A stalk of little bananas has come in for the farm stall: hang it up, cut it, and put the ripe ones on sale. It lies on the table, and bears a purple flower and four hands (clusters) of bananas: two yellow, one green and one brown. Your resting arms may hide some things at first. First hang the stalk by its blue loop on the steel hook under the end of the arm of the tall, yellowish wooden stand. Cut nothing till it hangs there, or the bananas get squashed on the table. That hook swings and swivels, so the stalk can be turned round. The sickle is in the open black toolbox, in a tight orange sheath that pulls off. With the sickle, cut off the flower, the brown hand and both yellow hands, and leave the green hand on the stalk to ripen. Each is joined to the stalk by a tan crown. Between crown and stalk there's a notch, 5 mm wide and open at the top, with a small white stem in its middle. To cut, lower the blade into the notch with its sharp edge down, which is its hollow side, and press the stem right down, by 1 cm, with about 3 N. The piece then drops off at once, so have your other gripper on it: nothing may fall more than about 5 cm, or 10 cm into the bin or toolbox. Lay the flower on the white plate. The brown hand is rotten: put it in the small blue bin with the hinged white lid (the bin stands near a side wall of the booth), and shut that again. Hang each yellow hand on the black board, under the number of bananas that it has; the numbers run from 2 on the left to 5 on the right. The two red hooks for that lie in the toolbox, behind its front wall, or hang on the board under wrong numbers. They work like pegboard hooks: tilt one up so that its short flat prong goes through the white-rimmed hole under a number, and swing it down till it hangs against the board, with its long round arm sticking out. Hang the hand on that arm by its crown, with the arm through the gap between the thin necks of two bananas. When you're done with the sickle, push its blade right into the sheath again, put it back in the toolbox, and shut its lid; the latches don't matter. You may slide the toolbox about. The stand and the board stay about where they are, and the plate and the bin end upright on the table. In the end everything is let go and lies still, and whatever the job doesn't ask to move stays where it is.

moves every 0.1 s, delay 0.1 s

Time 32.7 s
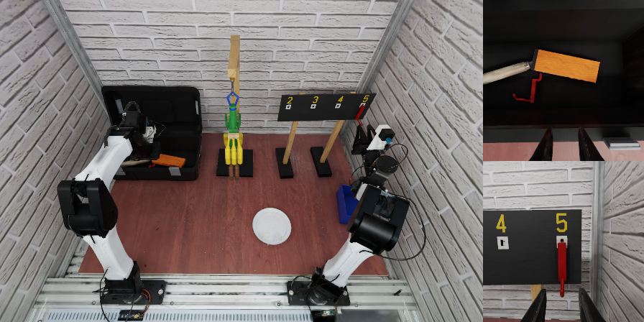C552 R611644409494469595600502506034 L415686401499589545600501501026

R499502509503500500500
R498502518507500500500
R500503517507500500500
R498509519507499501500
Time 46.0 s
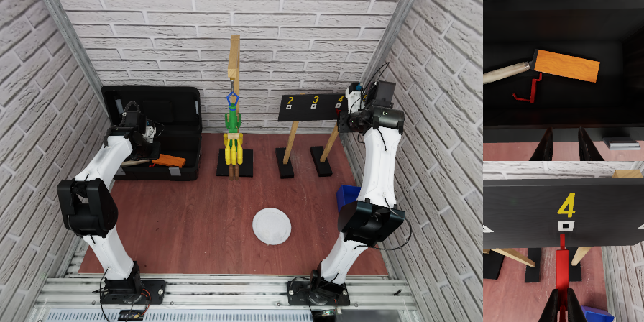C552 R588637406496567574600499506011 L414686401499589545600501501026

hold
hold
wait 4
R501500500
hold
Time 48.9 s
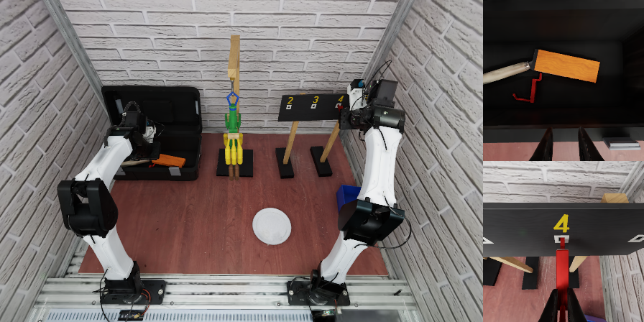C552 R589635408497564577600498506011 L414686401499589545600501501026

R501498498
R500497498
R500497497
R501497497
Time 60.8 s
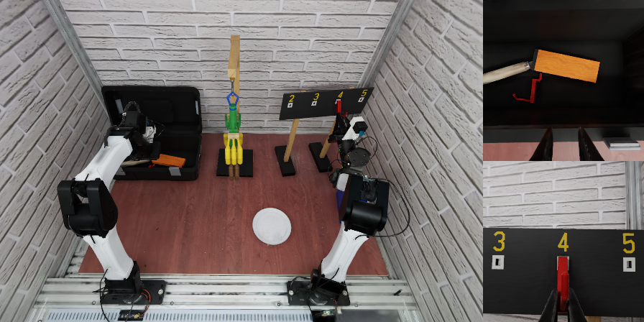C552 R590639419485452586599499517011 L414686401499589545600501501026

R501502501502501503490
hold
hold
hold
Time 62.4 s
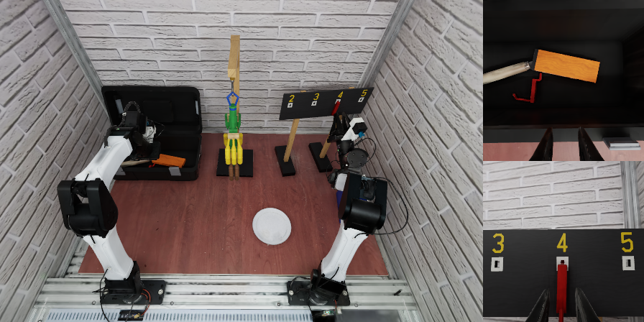C552 R590639419487450585599502516027 L414686401499589545600501501026

R499506507491501498500
R497503506491501497500
R496497502494500497500
R495494502494500496500
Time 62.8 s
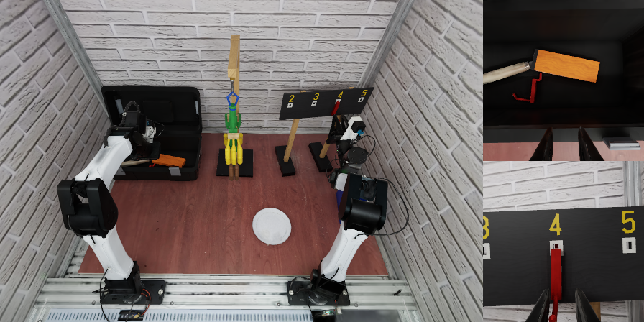C552 R591644422488459590599505515027 L414686401499589545600501501026

R494495502494499496500
R493494502495499496500
R493491500498499496500
R493488498501498496500
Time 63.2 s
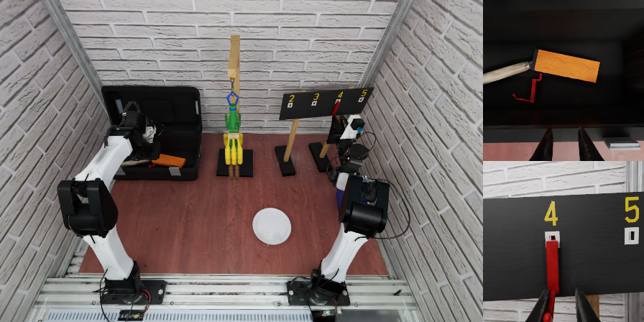C552 R592646424489466594599506513027 L414686401499589545600501501026

R493486497502498496500
R493484496503498496500
R493483495504498495500
R494484495504499496500
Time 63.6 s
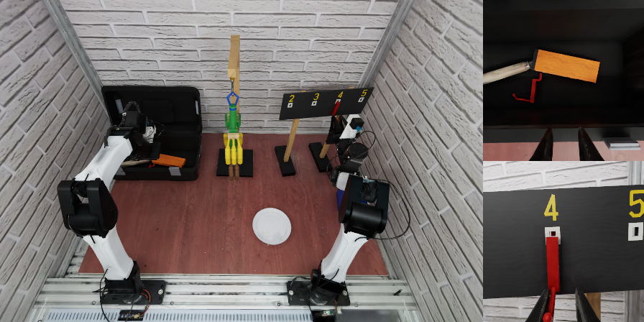C552 R591647424488468594599505514027 L414686401499589545600501501026

R495489497503499497500
R497495498
hold
hold
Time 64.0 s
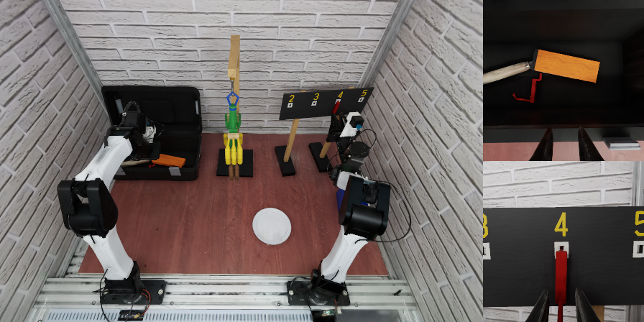C552 R590643423486466593599502515027 L414686401499589545600501501026

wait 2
R500500505
R498500510
R498499513
R499504515
R503514513497501501500
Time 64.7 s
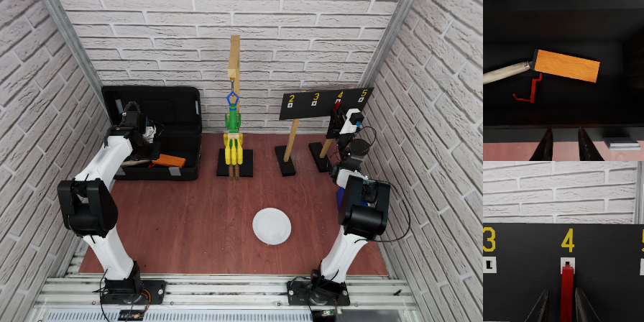C552 R588638424484462591599499517027 L414686401499589545600501501026

R506521512495502502500
R507525511494502503500
R507522510495502503500
R506522510495502502472
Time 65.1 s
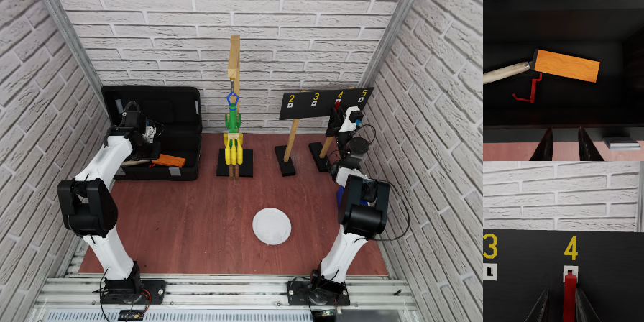C552 R587637424484461591599498517027 L414686401499589545600501501026

R506522510495502502472
R505518508495502502490
R503518508495500502500
R503517508494500502500
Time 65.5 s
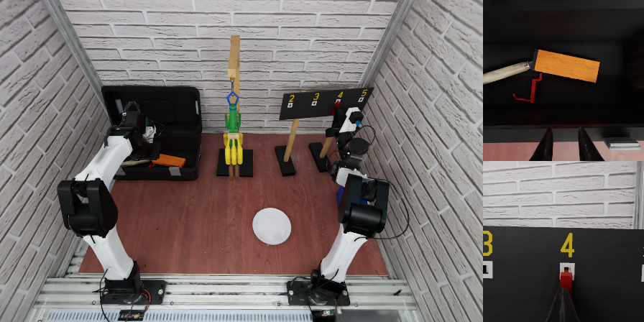C552 R588638425485460590599498516001 L414686401499589545600501501026

R503518508494500502500
R502517506494501502499
R502517503494502502499
R502517501494502502499
R501517499494503502499
R501518497494503502499
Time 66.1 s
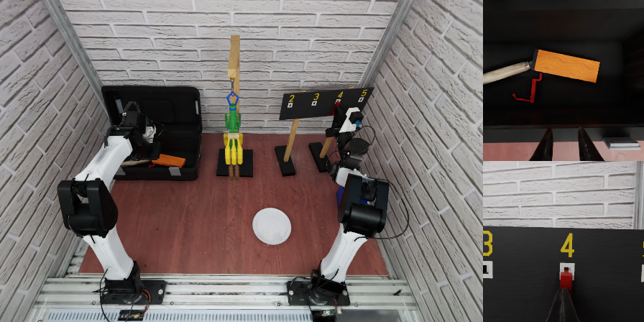C552 R588638425485460590599498515001 L414686401499589545600501501026

R501518494494504502499
R501518492493503502499
R500518490493502502499
R499518489493501502499
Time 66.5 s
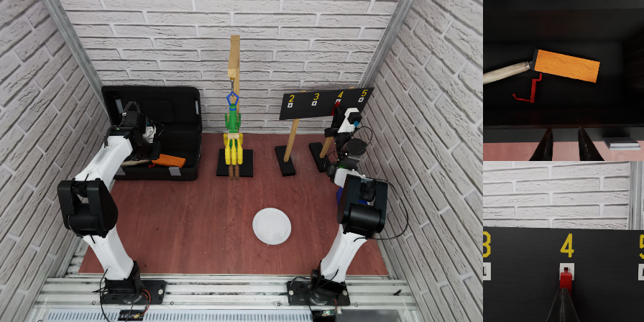C552 R588637424490459591599499511001 L414686401499589545600501501026

R498518488493500501499
R498518490493500501499
R497518492494499500499
R497518494494498500499
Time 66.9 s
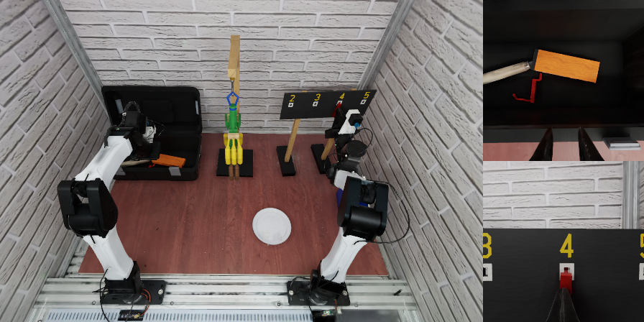C552 R589637423493459591600500508001 L414686401499589545600501501026

R497518495494498500499
R497518495494498500499
R497518495494498500499
R497518495494498500499
R497518495494498500499
R497518495494498500499
R497518495494498500499
R497518495494498500499
R497518495494498500499
R497518495493498500499
R498514496495498500499
R498510498497499500499
R498506499
R499504500499500500499
R498504500499499500535
R498504500499499500535
R498503499499499500523
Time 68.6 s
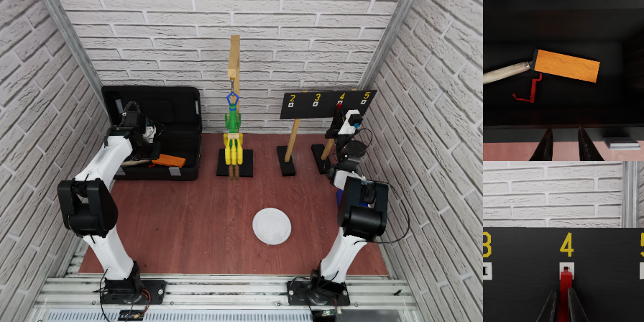C552 R589638423493460591600500508023 L414686401499589545600501501026

R498499497
R498496496
R498496496
R498496496
R498496496
R498496496
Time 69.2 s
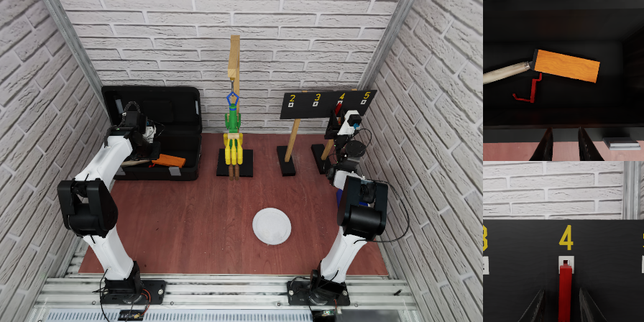C552 R589640423493461592600501508035 L414686401499589545600501501026

R498495496
R499493497
R499492497
R499492497
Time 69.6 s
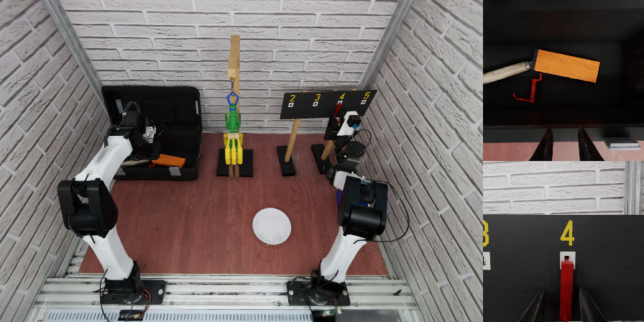C552 R589641423493462592600501508035 L414686401499589545600501501026

R500493497
R500495498
R500498499
hold
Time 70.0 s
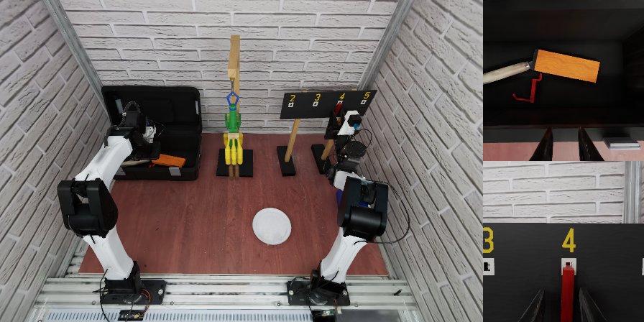C552 R589639422492461592600500508035 L414686401499589545600501501026

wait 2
R502501483 L482509504490502502500
R503501466 L465518508480504503500
R505502456495500500500 L454538518476505503500
R508499456492500500500 L455559515472506502500
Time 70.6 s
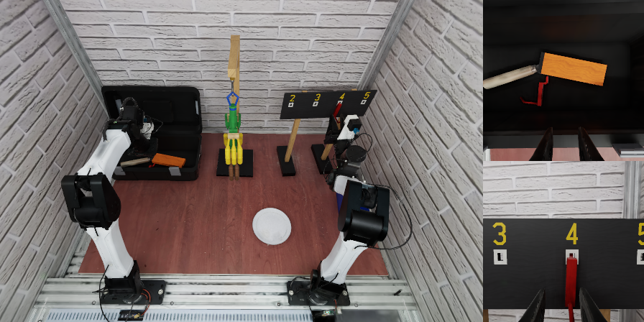C552 R588640416492463592600500509035 L408686406497592540600503500026

R509506465481499500500 L467575507473508500500
R508521476470498500500 L476577506476509498500
R483531484469499498500 L488552497483507497500
R458540487471499495500 L495525493490505498500
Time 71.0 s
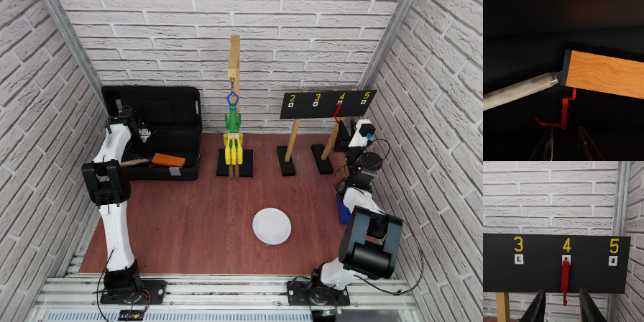C552 R590634402492472596600498508035 L395708414497598518600504495026

R440548486474500491500 L501504489494503498500
R439549483476502487500 L502495493497502498500
R449550479479505482500 L502495496
R455549476480507478500 L502497497
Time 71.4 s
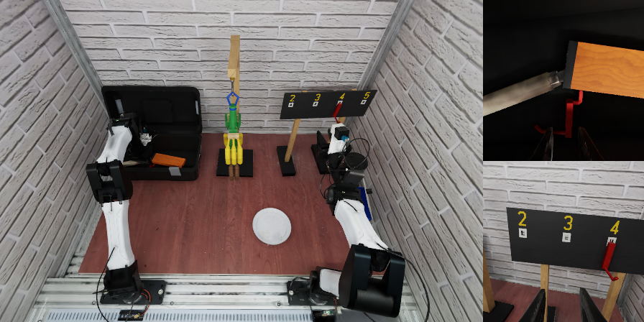C552 R568640394483490598598490516035 L394712412499599513600502493026

R458553474480506473500 L501501496
R460555473480506469500 L501503496
R462557472481504462500 L500504498
R463559471482503457500 L499504499
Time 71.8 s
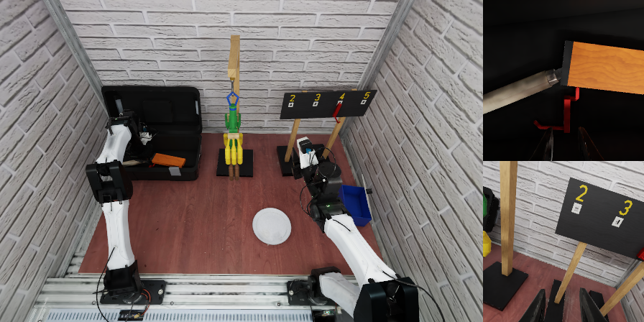C552 R548650383480507598593469521035 L395711412500599512600501492026

R464557471485501451500 L499504500
R465555471487500447500 L499504500
R465549473491498444500 L499504500
R465544476494497442500 L499503500
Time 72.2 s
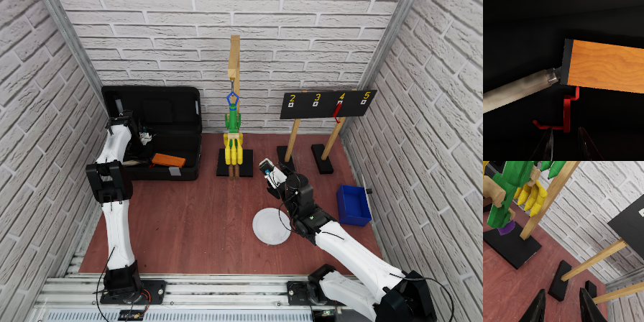C552 R530663371478526594568435533035 L395711411500599512600501492026

R462538478498496442500 L500502500
R458527480503495443500
R454518480508494447500
R453515480510494450500
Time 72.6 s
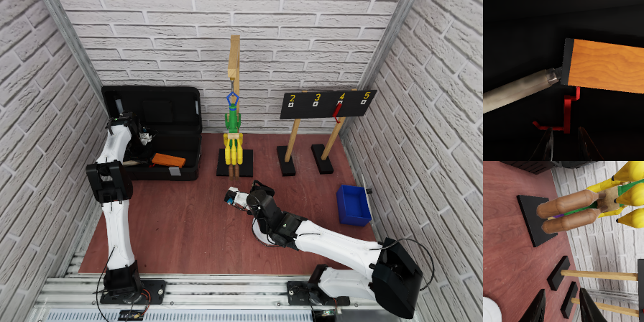C552 R512677361483538591518411541035 L395711411500599511600501492026

R453515478512494454500
R452516477513495457500
R453518474515495460500
R452520472515495463500
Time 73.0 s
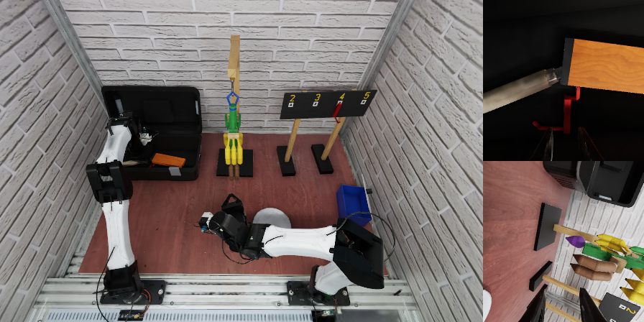C552 R494684351486535593471409530035 L395712411500599511600501492026

R471511483512498474500
R489502495509502485500
R502494504507504493500
R504495506505505496500
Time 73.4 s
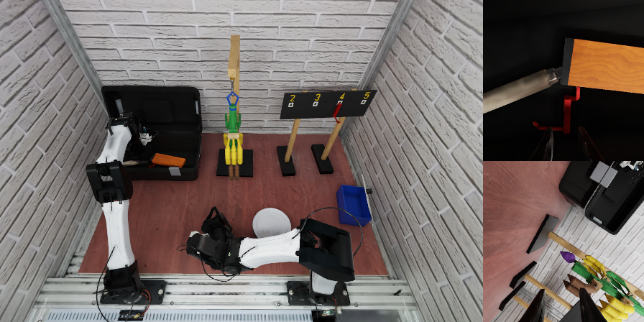C552 R483689343486530594448416519035 L395712411500599511600501492026

R502497505504504497500
R502499505503504497500
R501500504502503498500
R501502503501502498500
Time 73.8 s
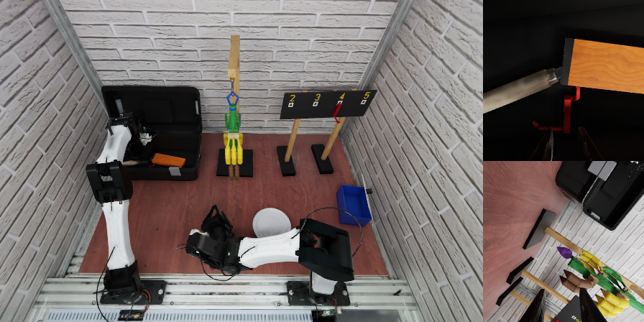C552 R484687344489527596448417517035 L395712411500599511600501492026

R501503501
R500502500
hold
hold
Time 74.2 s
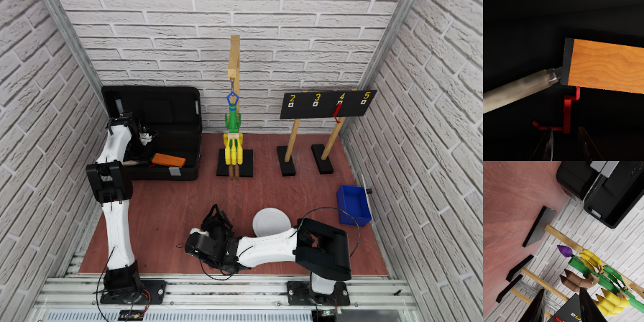C552 R484687345490526596447417517035 L395712411500599511600501492026

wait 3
L501508498499501501500
L501516497497502502500
L501521497496502502500
L500519500498502503500
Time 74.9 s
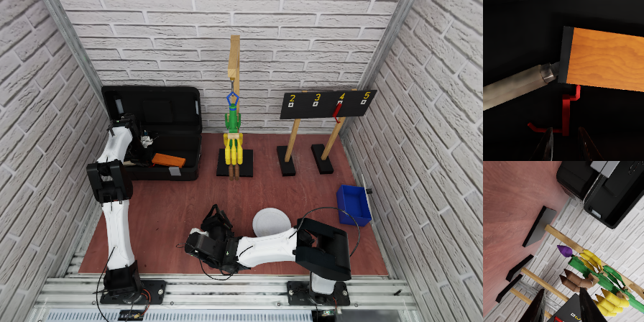C552 R484687345491526596447417517035 L395715409501600507600500492026

L499522501499502503500
L500525501500502502500
L500520505501502502500
L501515508503502502500
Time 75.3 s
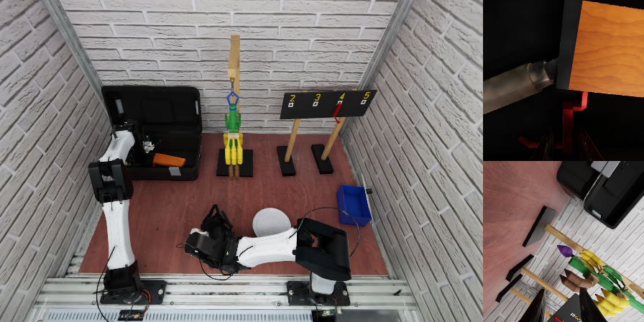C552 R484687345491526596446417517035 L395723407500600503600500492026

L500508509504502502500
L500509509504502502500
L500509509504502501500
L500509509503501501500
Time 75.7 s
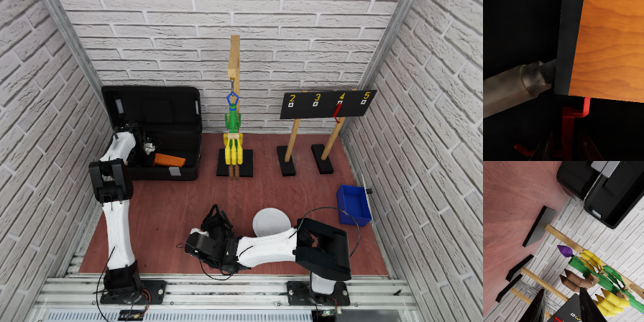C552 R484687345491526596446417517035 L395724407499600503600501491026

L500509509503501501500
L500509509503501501500
L500509509503501501474
L500509509503501501474
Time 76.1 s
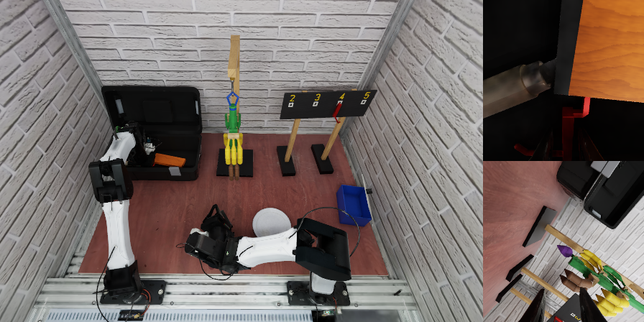C552 R484687345491526596446417517035 L395724408499600504600501491018

L500509506502501501491
L500509504501501501492
L500509504501501501492
L500509504501501501492
L500490504
L500472504503501501492
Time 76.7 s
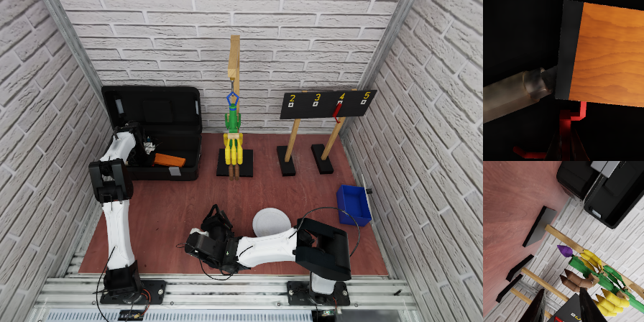C552 R484687345491526596447417517035 L395724408499600505600501491008

L500453504504501502492
L501437502505501502492
L501424500509501502492
L503422495511501502492
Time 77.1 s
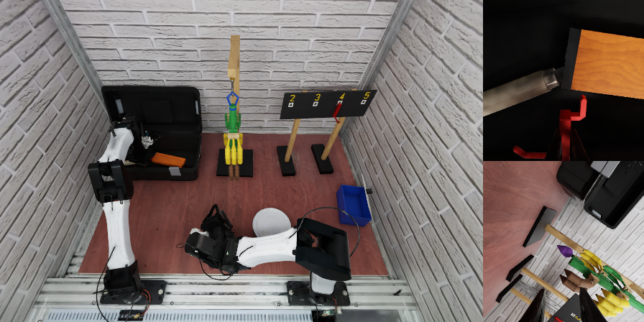C552 R484687345490526596447417517035 L394715412498599511600503491008

L503419490512501502492
L503408492517501503492
L511408490518498501492
L520414485516496498492
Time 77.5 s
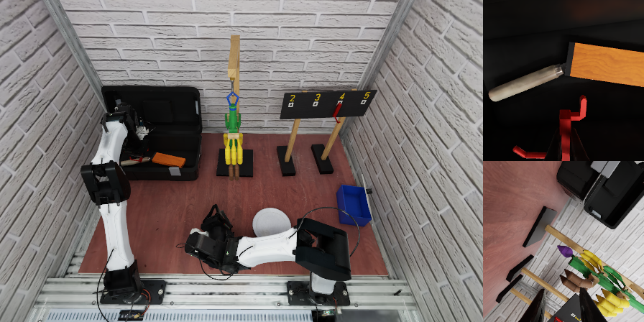C552 R484687345490526596447417517035 L394698411496598520599506491008

L538432476510490492492
L553448467504485486492
L565461457499481480492
L568464453496478477492
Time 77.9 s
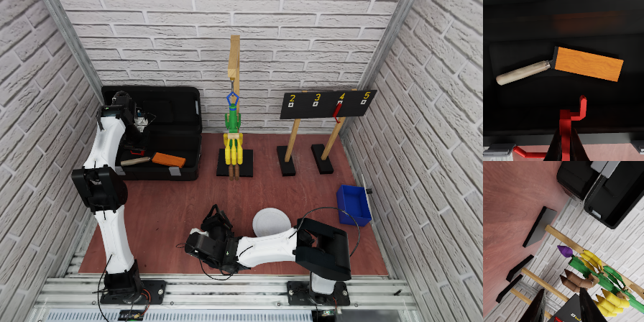C552 R484687345490526596447417517035 L405684406499596527600501499008

L567466451494475477492
L565468451493473476492
L564475449490472477492
L564480448487471477492
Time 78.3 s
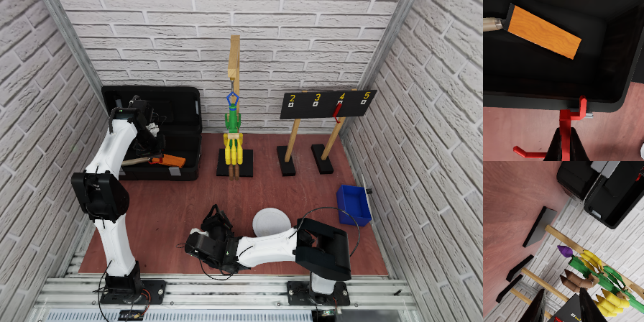C552 R484687345490526596447417517035 L427681394514597520596482520008

L563486450485469478492
L563490450483469479492
L562495453481468481492
L561497456479468483492
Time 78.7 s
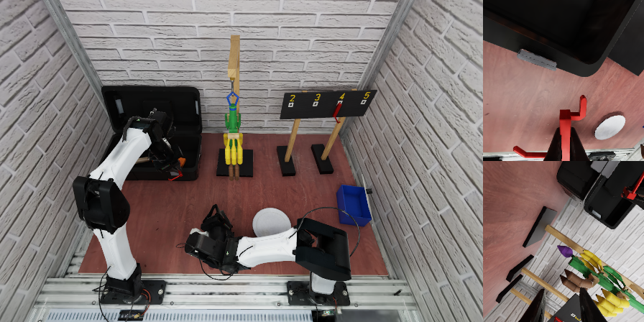C552 R484687345490526596447417517035 L447684379527596506583473548008

L559502458477467485492
L557506458476467487492
L555509458474468490492
L555510459474469492492
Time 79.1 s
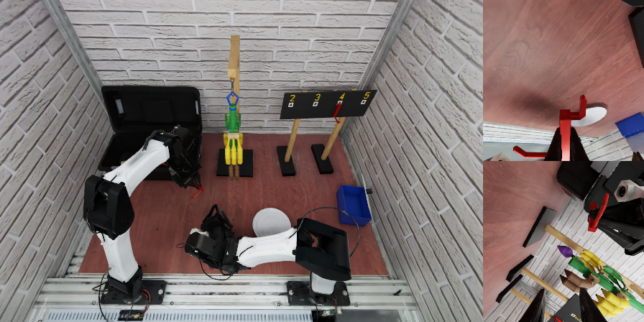C552 R484687345490526596447417517035 L466692366537593491564482575008

L538499474482476494492
L521491487490484495492
L507485497496490496492
L501486498497493497492
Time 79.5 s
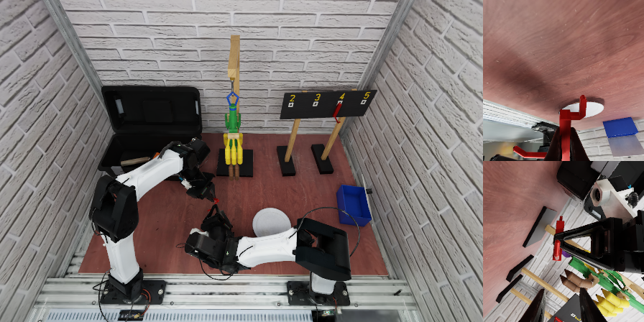C552 R484687345490526596447417517035 L479697358543589483548493587008

L499487496498495498492
L498487496498497498492
L497488496
L497488496
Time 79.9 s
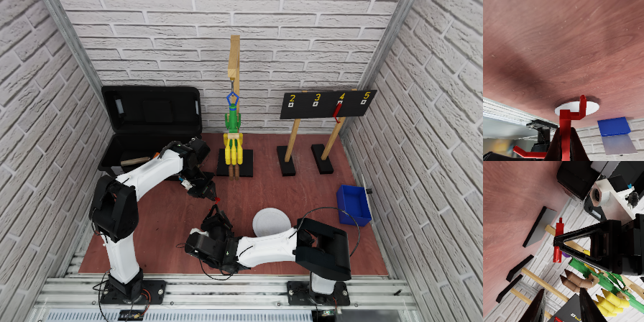C552 R484687345490526596447417517035 L479696359544588484544494589008

L498489496
L499491497
L500495499
hold
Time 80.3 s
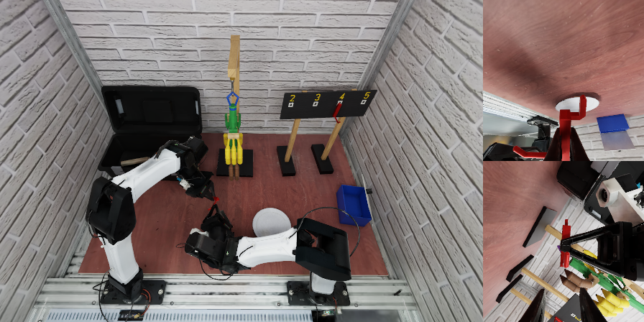C552 R484687345490526596447417517035 L478694357545588483544494590008

hold
L501500502
L501500502
L501500502
L501500502
L501501502
hold
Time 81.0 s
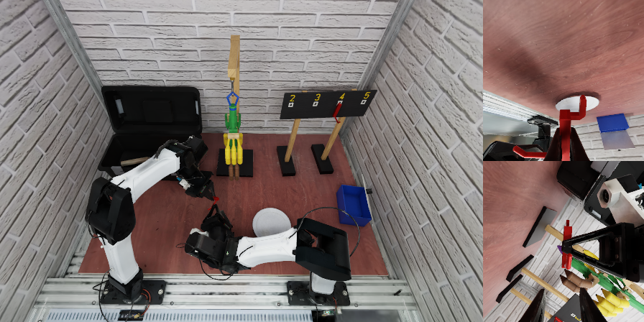C552 R484687345490526596447417517035 L478693357545588484544494590008

L500502501
hold
R497501505500500502500 L500502501
R494502510500500505500
R492504517500500506500 L500502501
R491504521501500505500
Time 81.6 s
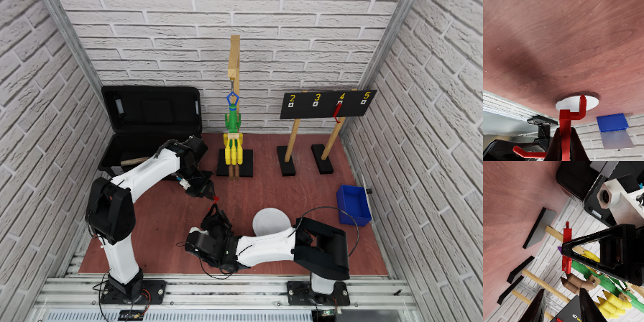C552 R483688346490526596449416518035 L478693358545588484544494590008

R493502515501499503500
R493500514
R494499513
R494501513
